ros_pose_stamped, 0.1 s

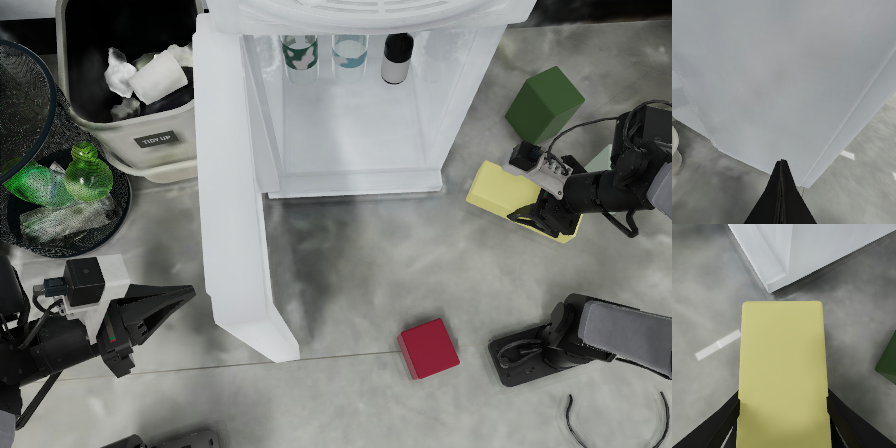R 226 -337 60, 40 39 -83, 73 -68 3, 59. L 174 166 239, 17 -96 -24, -97 -21 13, 0. Camera 24 34 745, 34 -10 -94, -28 -96 0
right_pose: {position: {x: 0.2264, y: -0.3369, z: 0.0601}, orientation: {x: -0.876, y: -0.386, z: -0.271, w: 0.101}}
right_gripper: {position: 0.0594}
left_pose: {position: {x: 0.1739, y: 0.1657, z: 0.2390}, orientation: {x: 0.635, y: -0.463, z: 0.447, w: 0.427}}
left_gripper: {position: 0.0000}

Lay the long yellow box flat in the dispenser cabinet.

right_pose: {position: {x: 0.2215, y: -0.3318, z: 0.0602}, orientation: {x: -0.877, y: -0.381, z: -0.269, w: 0.117}}
right_gripper: {position: 0.0186}
